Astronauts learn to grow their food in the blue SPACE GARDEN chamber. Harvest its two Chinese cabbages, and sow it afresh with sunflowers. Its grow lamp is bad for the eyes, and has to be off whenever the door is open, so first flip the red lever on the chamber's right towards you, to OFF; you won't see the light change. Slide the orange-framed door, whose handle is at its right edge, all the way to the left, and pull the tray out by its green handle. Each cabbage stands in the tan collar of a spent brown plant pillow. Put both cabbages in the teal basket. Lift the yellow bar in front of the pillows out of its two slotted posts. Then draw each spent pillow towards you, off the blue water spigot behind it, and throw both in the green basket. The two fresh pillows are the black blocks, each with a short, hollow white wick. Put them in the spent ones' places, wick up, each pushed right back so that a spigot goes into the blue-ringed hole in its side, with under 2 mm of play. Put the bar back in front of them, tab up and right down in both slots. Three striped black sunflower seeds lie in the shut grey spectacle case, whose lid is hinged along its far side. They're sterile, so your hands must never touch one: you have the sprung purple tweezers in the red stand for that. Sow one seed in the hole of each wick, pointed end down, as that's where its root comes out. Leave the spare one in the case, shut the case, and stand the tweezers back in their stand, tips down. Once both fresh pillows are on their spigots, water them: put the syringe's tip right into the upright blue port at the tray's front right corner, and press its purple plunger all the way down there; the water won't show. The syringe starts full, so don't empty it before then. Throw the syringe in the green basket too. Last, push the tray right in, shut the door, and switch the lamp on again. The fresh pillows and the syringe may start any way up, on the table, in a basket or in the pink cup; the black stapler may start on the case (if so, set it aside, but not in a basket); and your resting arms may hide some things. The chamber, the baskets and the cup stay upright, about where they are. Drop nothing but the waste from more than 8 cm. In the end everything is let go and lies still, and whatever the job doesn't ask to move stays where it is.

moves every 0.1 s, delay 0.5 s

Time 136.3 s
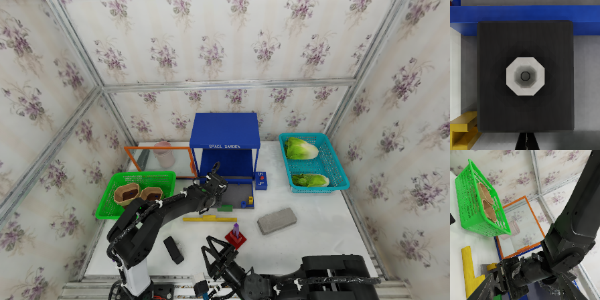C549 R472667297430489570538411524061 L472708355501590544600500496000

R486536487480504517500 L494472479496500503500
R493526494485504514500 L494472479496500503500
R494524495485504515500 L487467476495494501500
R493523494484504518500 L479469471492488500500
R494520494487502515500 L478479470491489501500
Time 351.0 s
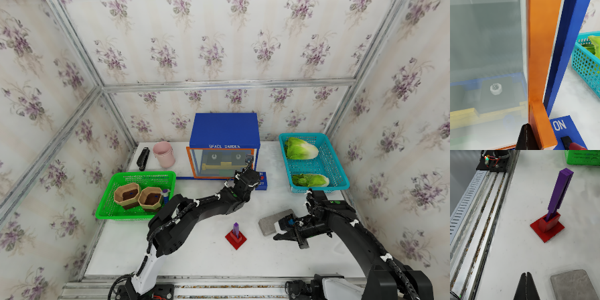C549 R532683304418557491490501599000 L517683382521532592597502477000

L512500499500502498500
L506496486500502498500
L500492473500502498500
L499493473500503499500
R500501504500504500500 L486478478501500497500
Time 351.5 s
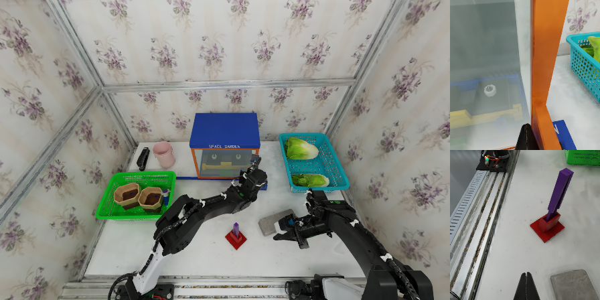C549 R532683304418557491490501599000 L520683383518532593598503480000

R500501508500507501500 L472460491503496495500
R499501511500510502500 L461455496504493494500
R499500516501512503500 L454455503504491495500
R498499519502514504500 L449462508503489497500
R497498522502516505500 L446468510502488498500
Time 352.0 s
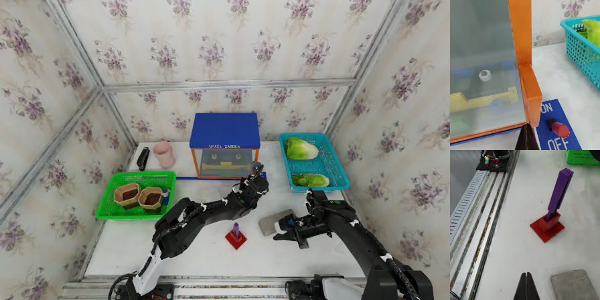C549 R532683304418557491490501599000 L522688375520537591597506476000

R496496518502513506500 L456477508501490500500
R496494520502513506500 L456477506501490500500
R496494522502514507500 L455476506501490500500
R497495524502516507500 L447473506501489500500
R497493519503512506500 L455475506502490500500
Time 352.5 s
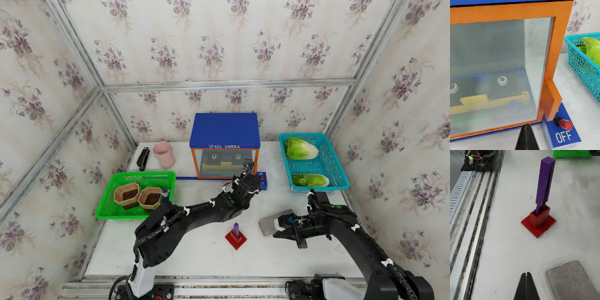C549 R532686308418558501502502600000 L511676373519534592598501480000

R497493524504515507514 L468481504502492500500
R496494529504519508508 L481490501501495500500
R496496533504523508505 L486496500500496501540
R497494539505525507500 L486495500500496501540
R498491543506526507500 L487494500500496501540
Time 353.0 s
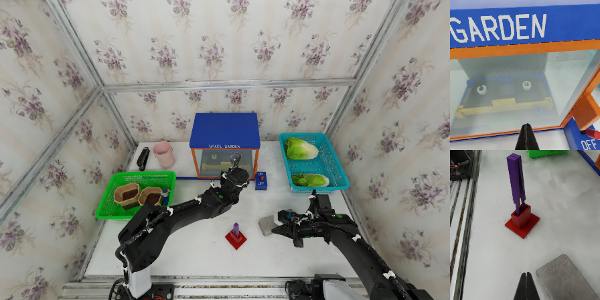C549 R532688313418555514520504598000 L498669375511534594599501488000

R499490545506527507500 L488493500501496500540
R500489546507528507500 L490493501501497500540
R500487547508529507500 L493495501501498499529
R501487547508530507500 L497498501501499500514
R502486547509530508500 L500501500500500500505
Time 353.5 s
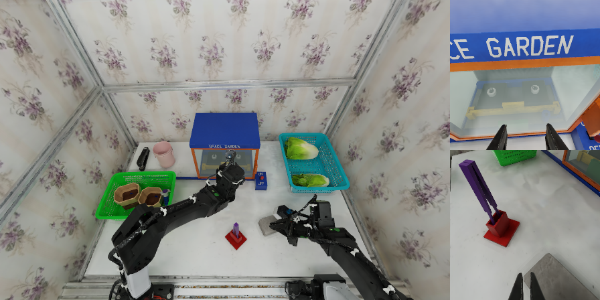C549 R532691320421551533542508590007 L495667376508533594600501491043

R503484547510531508500
R504482547511531508500
R504480547512531508500
R505479546512531509500
R505478545512532509500
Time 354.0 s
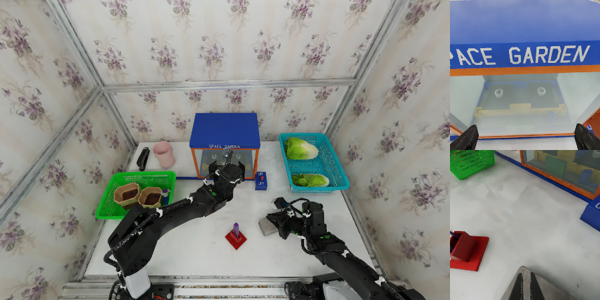C549 R531695330433550554567512573007 L491665376505532594600501494095

R505475546513532510500
R504471548514532510500
R504468549515532511500
R503467538514524510500
R503470533513522509500
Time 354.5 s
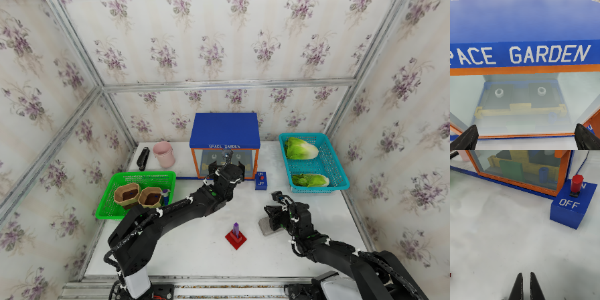C549 R531700341453550572587513548007 L491665376505532594600502494095

R503473530512521509500
R500477530511520508500
R500477524511515507500
R501477521510513507500
R500477519510512507500
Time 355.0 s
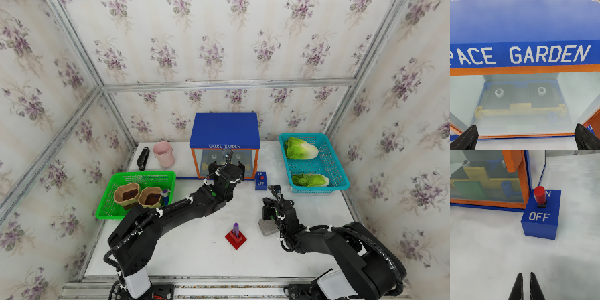C549 R532702353476547585597514519007 L491665376505532594600502494095

R497478520510512507500
R496480519509512507500
R498481518509512506500
R498481517508511506500
R499483514508509505500
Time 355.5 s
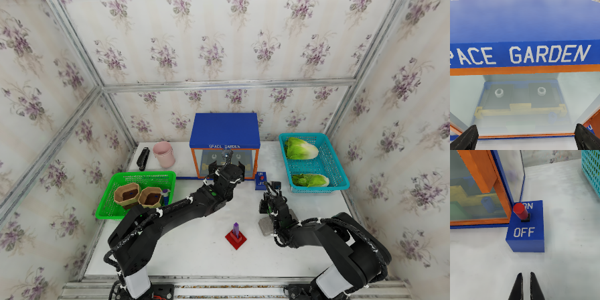C549 R534701359490545589599516503007 L491665376505532594600501494095

R498484511507506504500
R498485508506504503500
R497484507506503503500
R496484508507503504500
R496483508507502504500
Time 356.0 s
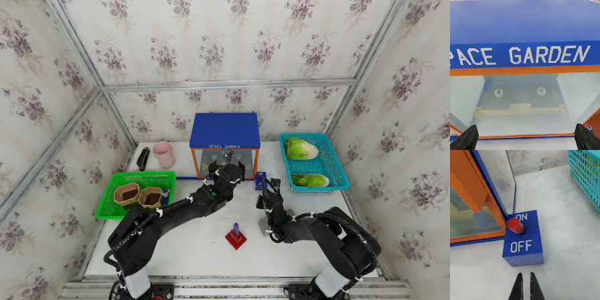C549 R533700363499542591598519492007 L492665376505532594600501494095

R496485507506502503500
R497488505505501503500
R498492503504501502500
R499496501
hold
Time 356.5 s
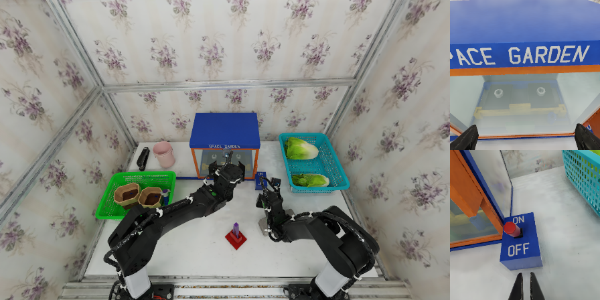C549 R534700364501541591597520490007 L492665376505532594600501494095

hold
R500503499
R500503499
R500502499
hold
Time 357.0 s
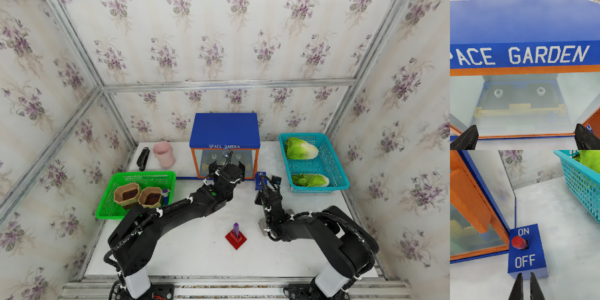C549 R533696365502536593597523489007 L492665376505532594600501494095

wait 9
R499503506
R497505513
R495506520
R493504524
R496500518
R499498511
R500497506
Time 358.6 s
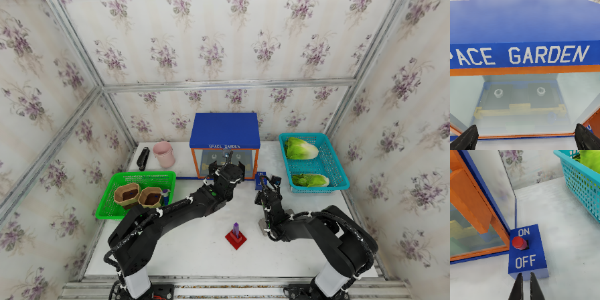C549 R533697366502536593597523489007 L492665376505532594600501494095

R500497505
R500497511
R500497516
R500498519
R500499519
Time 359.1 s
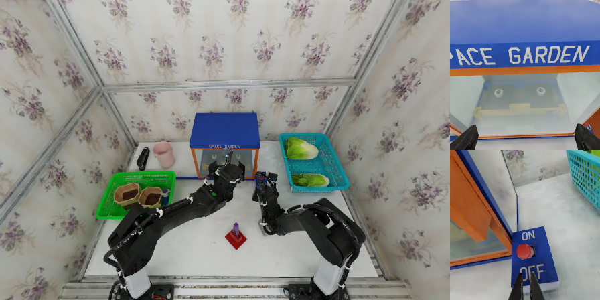C549 R531699371502537593597523489007 L492665376505532594600501494095

R499500518
R499500519
R499501518
R499502518
R499503518
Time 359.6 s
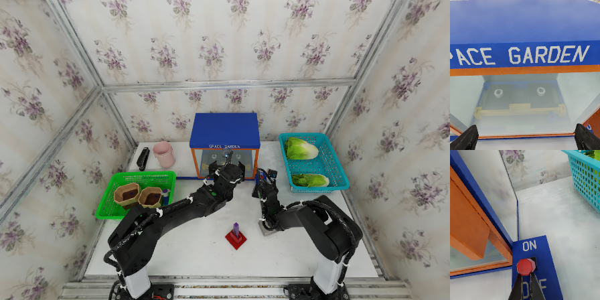C549 R531698375502536593597524489007 L492665376505532594600501494095

R498503518
R499502514
R499502514
R499502512
R499503511
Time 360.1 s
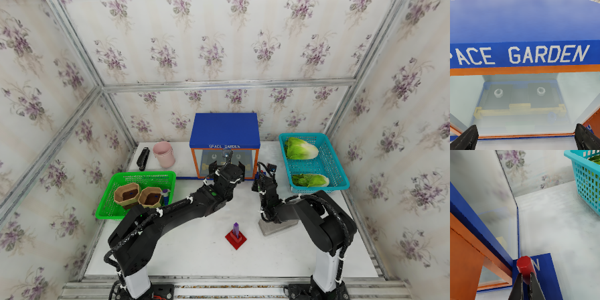C549 R531698382503535594596524488007 L492665376505532594600501494095

R499503511
R499503511
R499502499
R499501486
R499500473
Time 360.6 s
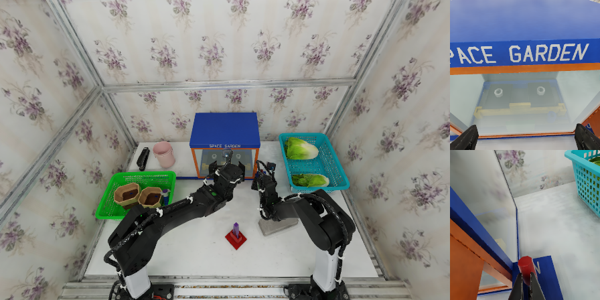C549 R531698384504536593597523488007 L492665376505532594600501494095

R500498465
R498487467
R498481481504501503500
R501483485504502503500
R503488485503502502500
R503491482502502502500
R502490484503502502500
R501489487503502502500
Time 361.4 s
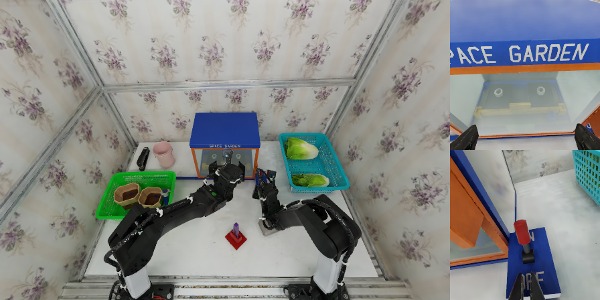C549 R531701374501540592597520490007 L492665376505532594600501494095

R502490488503502502500
R502490489503502502500
R503490489503502502500
R502490490503502502500
R502491493503502502500
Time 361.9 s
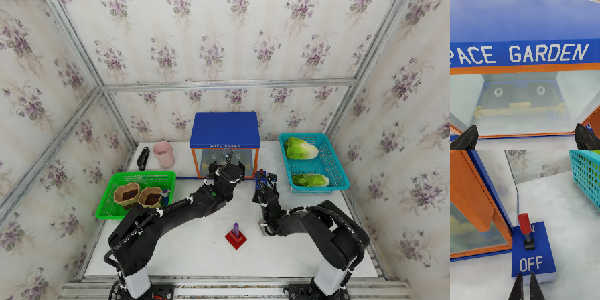C549 R531699368501539592597521491007 L492665376505532594600501494095

R502492495503502502500
R503492497502502502540
R502492497502502502540
R502492497503502502540
R502492497502502502540
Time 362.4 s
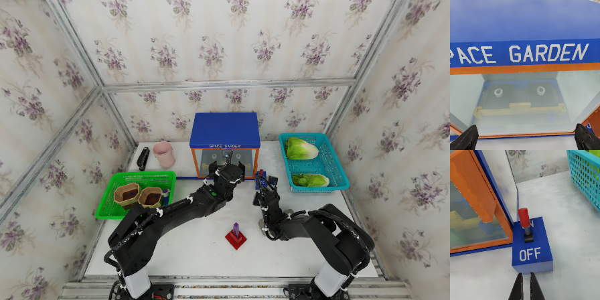C549 R531699365501539592597520491007 L492665376505532594600501494095

R502493497502502502540
R501495499502501502520
R501499499501501501506
hold
hold
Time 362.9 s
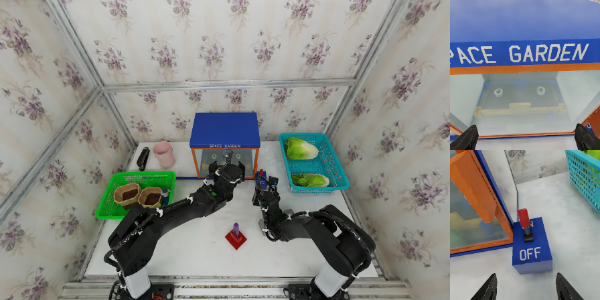C549 R531698365501538592597521490065 L492665376505532594600501494095

hold
hold
hold
R500502500
R500502500
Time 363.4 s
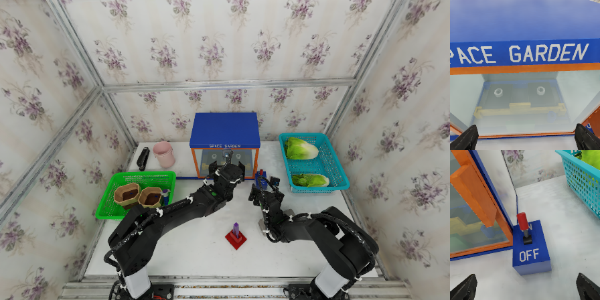C549 R531696364502536593597523489095 L492665376505532594600501494095

R500503500
R500503500
R500503500
R500503500
R500503500
R500502500
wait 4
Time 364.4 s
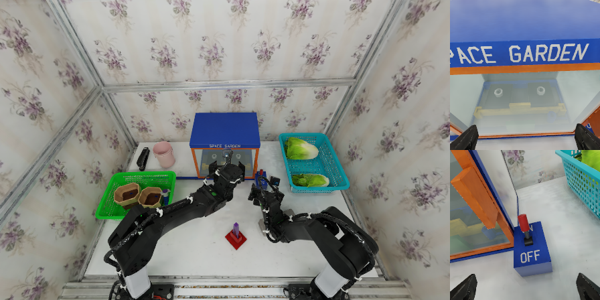C549 R531696364502536593597523489095 L492665376505532594600501494095

hold
hold
hold
hold
hold
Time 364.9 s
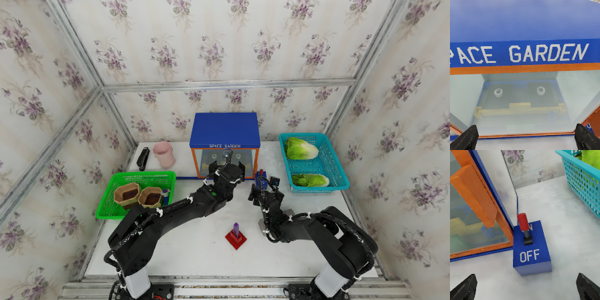C549 R531696364502536593597523489095 L492665376505532594600501494095

hold
hold
hold
hold
hold
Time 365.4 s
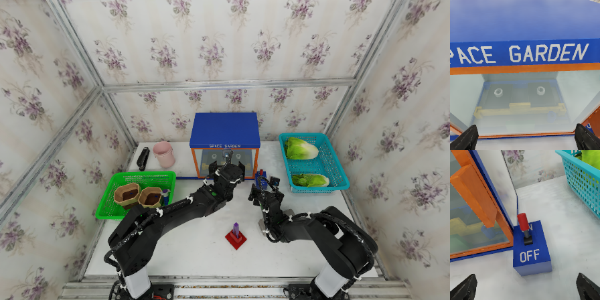C549 R531696364502536593597523489095 L492665376505532594600501494095

done
